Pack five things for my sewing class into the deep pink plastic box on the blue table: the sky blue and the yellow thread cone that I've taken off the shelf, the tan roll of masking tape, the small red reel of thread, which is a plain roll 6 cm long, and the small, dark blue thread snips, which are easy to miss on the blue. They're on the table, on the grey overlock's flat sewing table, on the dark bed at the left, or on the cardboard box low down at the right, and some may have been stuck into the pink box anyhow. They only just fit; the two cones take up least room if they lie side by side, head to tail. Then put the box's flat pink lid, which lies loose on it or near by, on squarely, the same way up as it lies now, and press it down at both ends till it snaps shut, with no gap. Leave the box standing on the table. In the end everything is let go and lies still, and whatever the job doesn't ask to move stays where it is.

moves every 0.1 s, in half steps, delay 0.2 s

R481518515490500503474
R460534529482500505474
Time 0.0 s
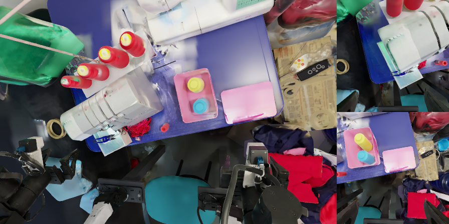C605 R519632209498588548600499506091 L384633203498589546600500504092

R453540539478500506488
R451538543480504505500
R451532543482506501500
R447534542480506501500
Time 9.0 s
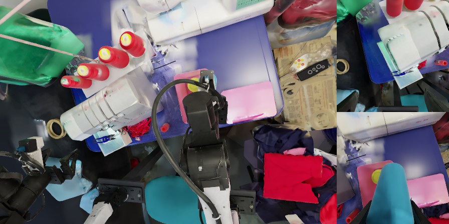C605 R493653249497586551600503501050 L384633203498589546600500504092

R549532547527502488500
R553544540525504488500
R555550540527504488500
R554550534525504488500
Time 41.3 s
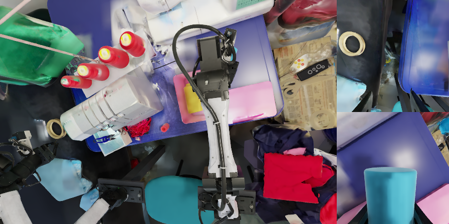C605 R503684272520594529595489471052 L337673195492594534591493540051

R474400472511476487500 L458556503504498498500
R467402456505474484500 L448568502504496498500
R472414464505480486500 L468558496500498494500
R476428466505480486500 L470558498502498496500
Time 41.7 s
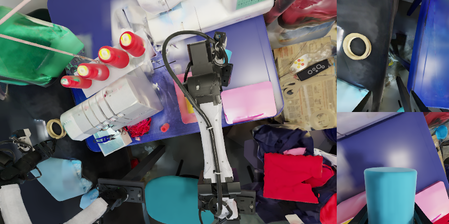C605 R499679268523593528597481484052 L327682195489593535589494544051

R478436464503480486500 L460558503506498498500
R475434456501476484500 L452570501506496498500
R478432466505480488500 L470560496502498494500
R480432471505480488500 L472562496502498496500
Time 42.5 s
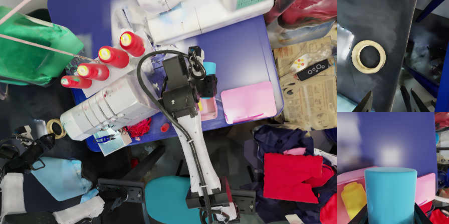C605 R490676257531592524594466506052 L310699196483591538586495550051

R491440481507484492500 L488550499502502498500
R493440481507484492500 L488548501504500498500
R495440482506486494500 L492544497
R495442484506488494500 L498540496
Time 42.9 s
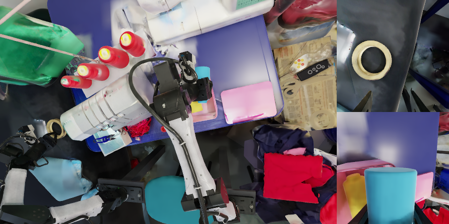C605 R487676254534591523591462515052 L306707196482590539586495551051

R497444486508490497500 L500536496
R497444488508492497500 L498532498
R497444488508492499500 L498528500502500498500
R497444490508492499500 L496528500
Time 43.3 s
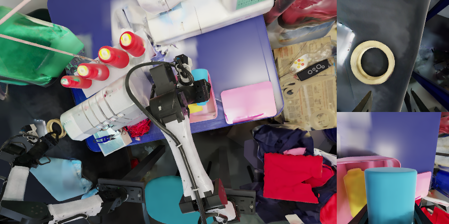C605 R486676253535591523590460520052 L305711196483591539586494551051

R497444492510492499500 L498526498
R497444492510492499500 L502528494
R498444494510494501500 L504522494
R500444494510496501500 L502516496
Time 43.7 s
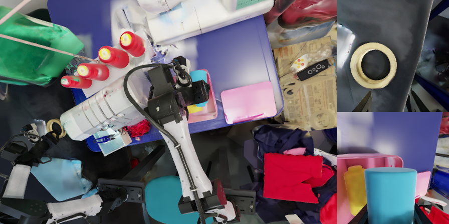C605 R485676252536590523588459522052 L304713196482590539586495552051

R500444494512496501500 L504512496
R500444496512496503500 L504512496
R500450498512498503500 L504512496
R500468498508498501500 L504512498
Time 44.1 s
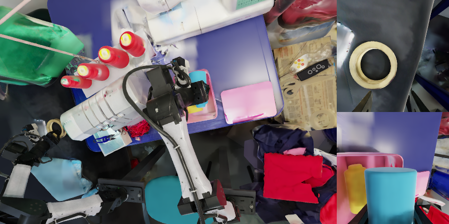C605 R485673251536590524588458523052 L304714196482590539585495552051

R500490500 L506510498
L504506500
R500504500
R500504500
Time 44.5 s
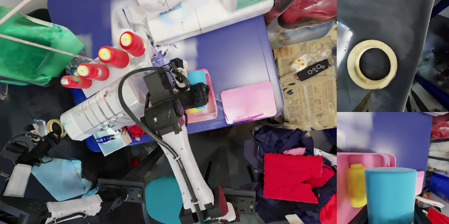C605 R485668251536589528588458522052 L304715196483590539585493552051

R500504500
R500504500
R500504500
R500504500
R500504500
R500504500
R500504500
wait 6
R498522498498500506500 L496508506500500498500
R496542496497502512500 L493518514498500494500
R498552494497502510500 L489526521498500494500
R499544492499500510500 L484522529500500496500
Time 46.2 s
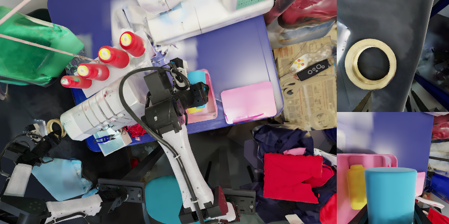C605 R485671251536589528588458523052 L305717196484591539585493551051

R498538494501500510500 L484524533500500496500
R498536496501500508500 L486530535
R498518496501500508500 L490518531
R498516498501500508500 L494512532
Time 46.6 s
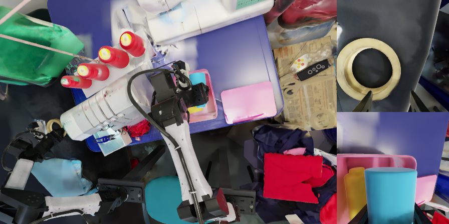C605 R485684251535590526588459523052 L302725198488592537585490551051

R498514500503500508500 L488504531
R498516500501500508500 L486504531
R498506498501500508500 L492502528
R498502502503500508500 L492498526
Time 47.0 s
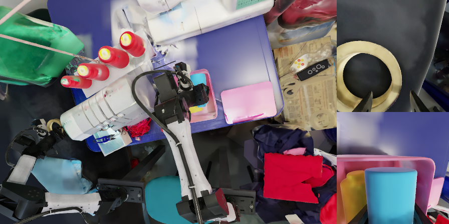C605 R485690250534590526588459524052 L302728199489592537585490551051

R498504502502502506500 L490496525
R498502502502502506500 L488496525
R498504504502502506500 L490498523
R498510504502500506500 L492498524
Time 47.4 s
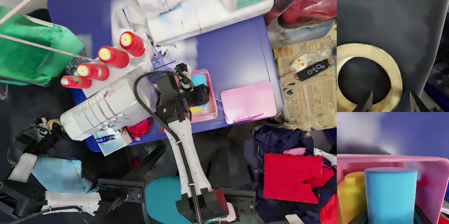C605 R485692250534590527588460523052 L302730200489592537585489551051

R500514502500500506500 L492496524
R500512500498500506500 L492494524
R498510496498500506500 L493494522
R498508496498500506500 L495494520
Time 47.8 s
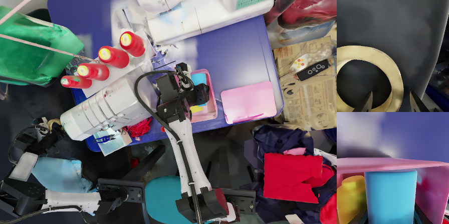C605 R485693251534590529589459523052 L302731201489592538585490551051

R498508496496500506500 L495494520
R496504496495500508500 L497494520
R496504498497500508500 L497494520
R494502498497500508500 L497496514
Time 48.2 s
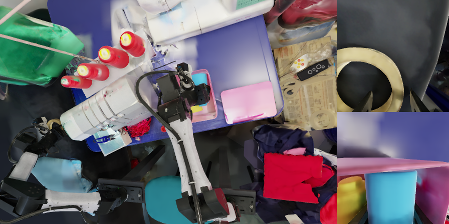C605 R485694251534590528588459522052 L301731201488592538585490551051

R494502498498500506500 L495496508
R494502498 L496498502
R496500498
hold
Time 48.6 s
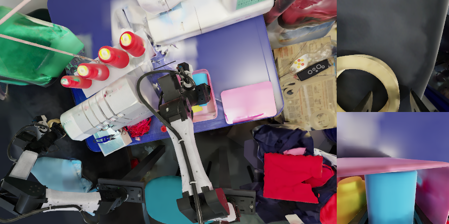C605 R485694251533590528589461522052 L301731203488592539585489551051

hold
hold
L498498500500500500460
L498498500500500500460
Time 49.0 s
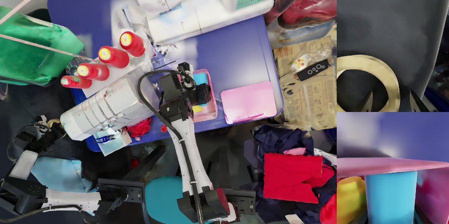C605 R486695251532591527590461522052 L301731203488592539585489552051

L498498500500500500471
L500500498498502500485
L500500498498500500485
L500500498500500500485
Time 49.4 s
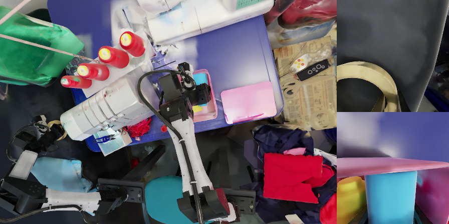C605 R485695251532591527590461522052 L301730204488591539585490552016

hold
hold
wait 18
R500500500500500500514
R498500500500500500508
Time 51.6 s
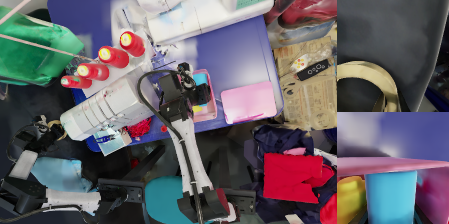C605 R485695251532591527590462522052 L301730203488592538585490552016

hold
R502508500
R502508500
R502508500
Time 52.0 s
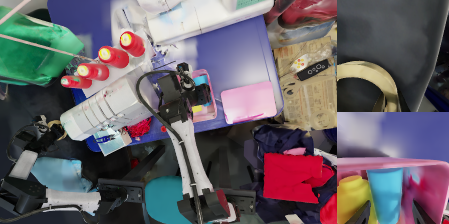C605 R485693251531591528590462522058 L301730203488592538585490552016

R502504500 L504470502
R502498502 L508440503
R502496502 L506420504
R502492504 L497394514503500508490
R502488506 L499382518505502510490
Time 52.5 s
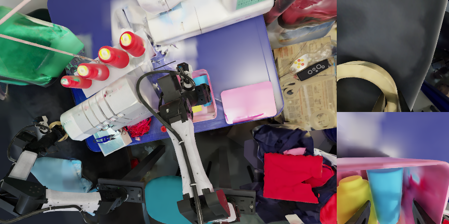C605 R485693251531591528590462522058 L304728202492593536584487552016

R499486508 L505380520505502510490
R499486510 L499402520505500510490
R499484514 L505404516505498510490
R501482516 L513402511505498510490
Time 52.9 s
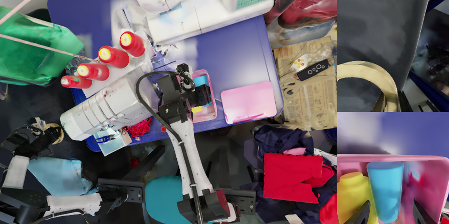C605 R485693249532591525590462524059 L307714202492593536585487551016

R499480516 L519390509505498510490
R501482514 L515408509505498510490
R501480516 L522416503503498508490
R501478514 L534422498
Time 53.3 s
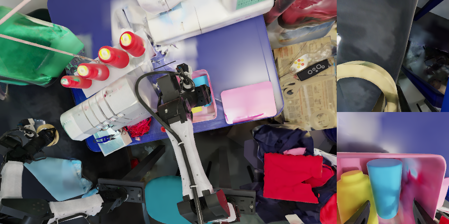C605 R485691249532591525590462524059 L310701203490592538585488551016

R499476516506502500500 L542412495
R499478516 L526420500501500510490
R499478516506502500500 L530424498501502510490
R499478516506502500500 L541430493499504508490
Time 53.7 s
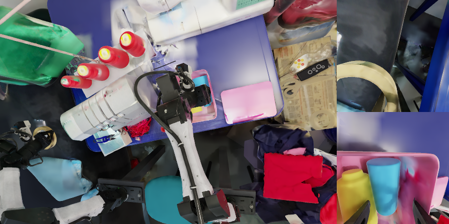C605 R485690249532591525590462524059 L317693202492592538585487550016

R501478514506502500500 L551424489499504508490
R501480516506502500500 L535430492501504510490
R501480514506502500500 L537434490501506510490
R501476514506502500500 L547440487501508510490
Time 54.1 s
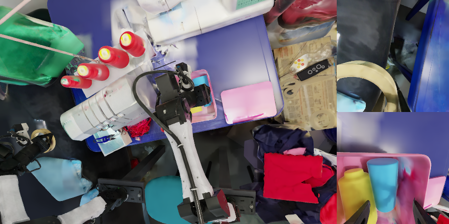C605 R485688249532591525589462524059 L325682201492592539587487547016

R501474514506502500500 L559434486501512510490
R501474516506502500500 L545440489501512510490
R501474516508502501500 L545444489501514512490
R501474516506502500500 L553450486501518510490
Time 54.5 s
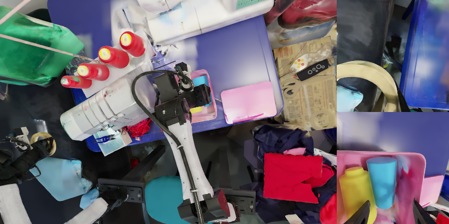C605 R485685249532592525589462524059 L334674199493592540589488543016

R501470514506502500500 L567444483501522512490
R501472516508502503500 L549450487503520512490
R501476514506502500500 L551456485503522512490
R501474512 L559462480503524510490
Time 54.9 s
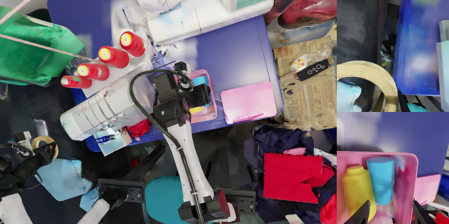C605 R485683250532591525590462524059 L344667196495591541593490536016

R501468516506502500500 L574456477503528508490
R501476516506502500500 L557458484505524510490
R507480517506502502520 L557464484507528511490
R513482515504502502520 L566470478505530508490
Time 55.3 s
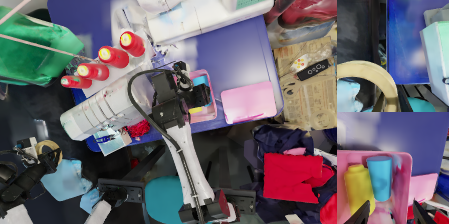C605 R485679250532591525590462524059 L354661192497591542596492525016

R519478515504502504509 L578468473505534508490
R515478517504502504500 L557470484505528508490
R523474518504502504500 L559474484505530508490
R529472520504504506500 L567478481504534506490
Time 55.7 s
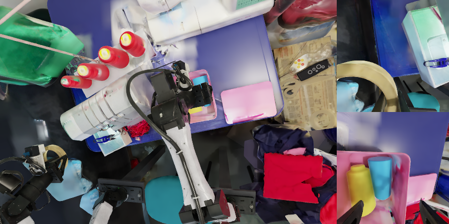C605 R485678250530592525590464524079 L365657188501590543599494512016

R533472520504504506500 L580476475505538508490
R525476520504502504500 L555478486505528508490
R525476518504502504500 L557482486504528506490
R525476518502502506500 L565486484500532504490
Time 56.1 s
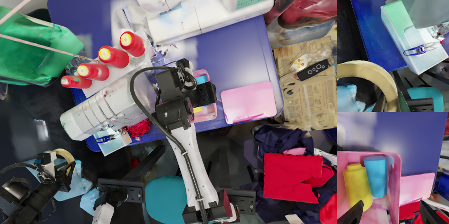C605 R487675250529593524591466524079 L374655185505590543600495498016

R531476520502502506500 L574482479502534504490
R537482523501502508500 L575480481502536506490
R541494521499502508500 L577482481498536506490
R539498519497502508500 L565484484498530506490
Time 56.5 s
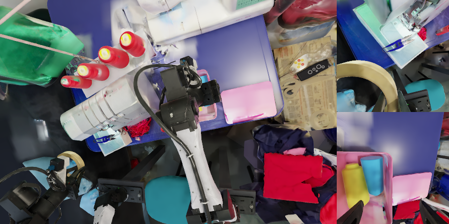C605 R491671252525594524592469523079 L388653182514590541597495477016

R537498519499502510500 L561478492495524508490
R537500521499500510500 L564474496495524508490
R537504521497500510500 L566472500497522508490
R535504520497500510500 L566472506497516510490
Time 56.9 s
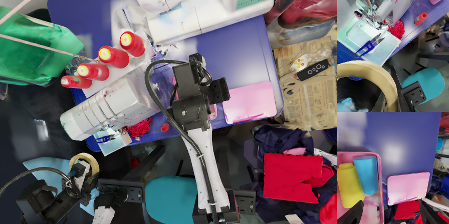C605 R496671252521595521594474523079 L403652179523592532589494454016

R533506520497500508500 L565472510497512510490
R533516518495500508500 L567472515499510510490
R527518518496500506500 L545476513501504508490
R529520518496500506500 L547474517506506506490
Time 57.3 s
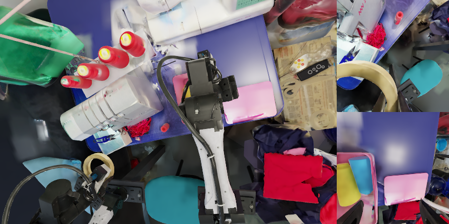C605 R500669254517596521595478523079 L415651179525594524581494441016

R529522518495502508500 L559472520508510507490
R533526518495502508500 L575470521510516507490
R529524516496502506500 L555474524510510505490
R527524518496500506500 L554474528512512503490
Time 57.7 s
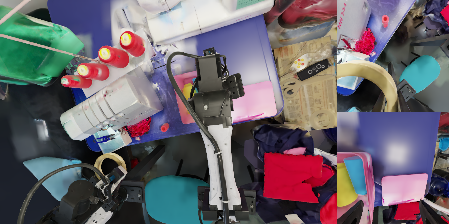C605 R504671255514597519596482522079 L428649179525595518572494431016

R527524518495500508500 L564474534514516503490
R533526518495500508500 L580474537514522501490
R529522516496502506500 L558478530512516501490
R527524516496500506500 L554482538512518501490
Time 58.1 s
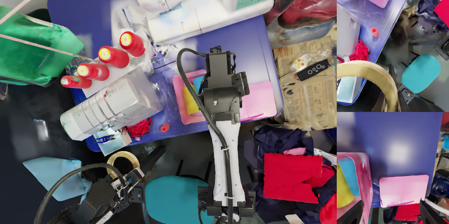C605 R506673256511598517596485523079 L437649181525595516565495424016

R527528518495500508500 L561480548514524499490
R531532518495500508500 L574484557514532499490
R533536516496502506500 L570492565514536499490
R529536514496502506500 L565496569514536497490
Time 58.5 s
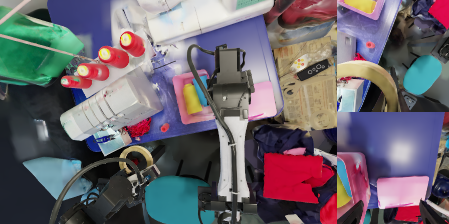C605 R509675257508599515597488523079 L447649187526595514557496418016

R527538516496500506500 L563496572514538495490
R523536516496500504500 L546492555512530495490
R523538516496500504500 L544496559513526493490
R525536518496502504500 L546498567513524493490
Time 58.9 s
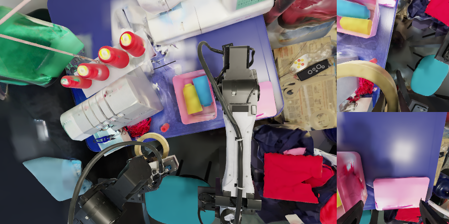C605 R512678257506599512597491523079 L458652196528595511543498410016

R527536520496502506500 L553504580513526493490
R525532518 L540504563510522495490
R523534512 L540506561513520493490
R521534509496500504500 L542506567513518493490
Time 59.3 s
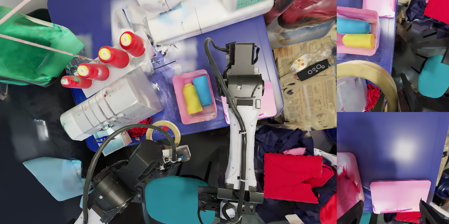C605 R515682258504599510597494523079 L465656206530595509531499405016

R523540510496502504500 L549512577513518493490
R524540508494502504500 L536512563508516495490
R523544510494502504500 L536518561508514495490
R521546509494502504500 L540518565511512493490
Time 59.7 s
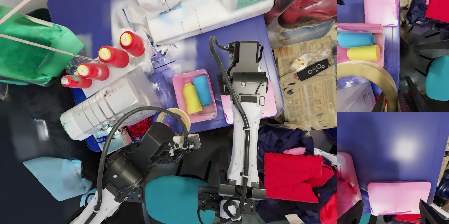C605 R516684258503600509597495523079 L471660214533594509524501403016

R521546509496502504500 L543524571511512493490
R521538509 L532522558508510497490
R520536507496502504500 L529518552508508497490
R518540501494502504500 L527510548510506495490
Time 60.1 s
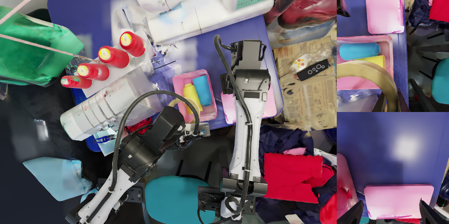C605 R517688259501600508597497523079 L477668223534594507519501402016

R518540503494502504500 L525508546510504495490
R518536503494502504500 L519508541508502495490
R518536503494502502500 L518506537506502494490
R518534505 L514502535506502494490
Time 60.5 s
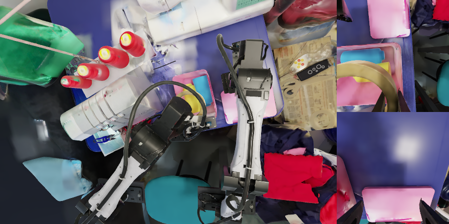C605 R518690259501600506597498523079 L480671227534594508517502401016

R518528505 L514500531508502497490
R518526505 L512498529508502497490
R518526505 L514498529508502497490
R518528505 L514498531508502497490
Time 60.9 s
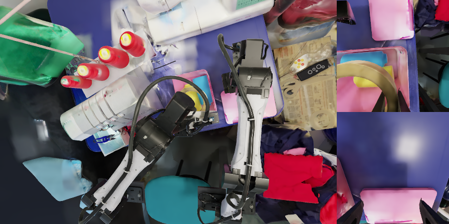C605 R518692259500600505597499523079 L481674230534594507516502401016

R518528503496502502500 L512496529508502497490
R518528501 L508494523506502496490
R516528503 L505490518506502496490
R516526503 L503488518506502496490
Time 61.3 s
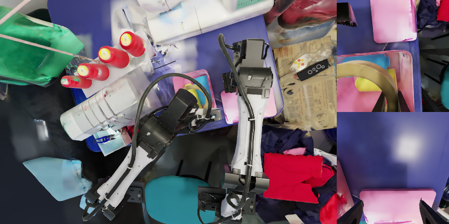C605 R519692259500600505597499523079 L483676232535593508516502401016

R516524503 L503488516506500496490
R514518505 L503488516506500496490
R508506507 L503492514
R502498506 L503494510
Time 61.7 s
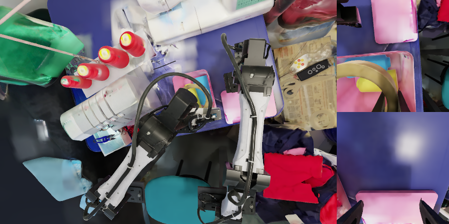C605 R520696259500600502598500522079 L483675232535593509516503401016

R498496504 L502498506
R498496504
R500496502
hold
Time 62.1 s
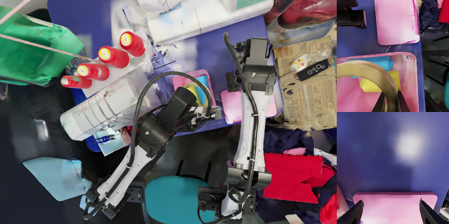C605 R521696259499600503598500522079 L483674234536593510516505401016

hold
hold
R502524498 L496510504496498498490
R504550496 L493518508492498493490
R505566482 L492534505488498495490
